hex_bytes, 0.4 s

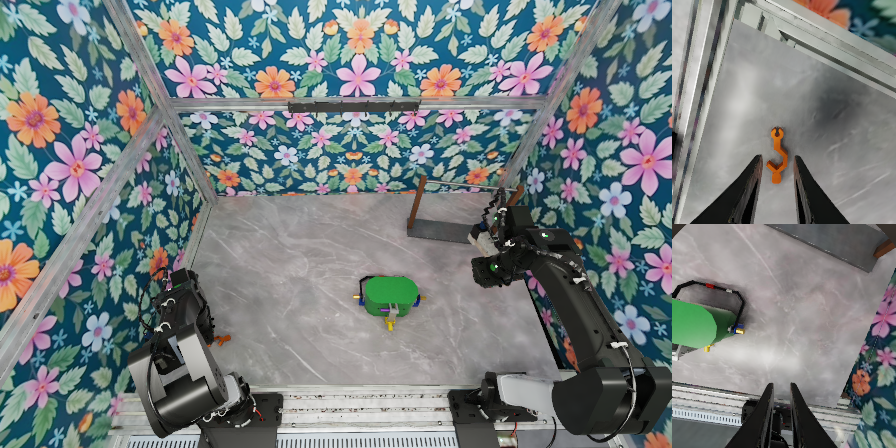R 360 683 373, -5 97 25, 98 0 20, 18. L -376 836 271, -23 97 -8, -37 -2 93, 32. Camera 888, -1 78 63, 100 1 0

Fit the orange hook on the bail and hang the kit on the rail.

800800800800800800D008008058008017F680BA70
